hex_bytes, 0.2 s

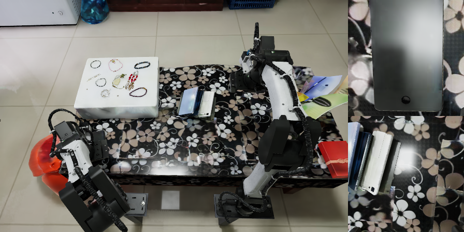R 239 642 528, -15 92 36, 99 14 6, 76. L -341 799 333, -9 94 33, 97 0 25, 94. Camera 852, -2 84 54, 100 2 0

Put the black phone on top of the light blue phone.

8008008008008008002D27EF80C822800800800011
